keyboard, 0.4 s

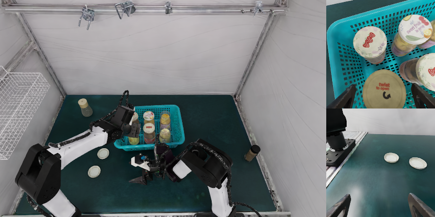R -135 820 323, -96 27 -12, -12 1 99, 83. L -152 750 519, 13 76 63, 98 1 -22, 78. Camera 895, 1 76 65, 100 -1 0

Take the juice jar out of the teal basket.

-
